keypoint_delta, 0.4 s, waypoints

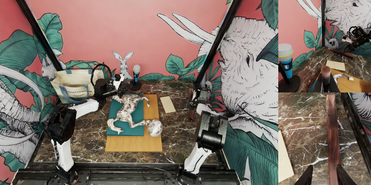R 378 821 568, 10 79 61, 97 6 -24, 40. L -53 650 593, 91 3 42, 42 -2 -91, 9. Camera 900, 0 77 64, 100 -1 0

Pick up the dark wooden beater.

R512510503506489514515484513 L500500500496500508504500492
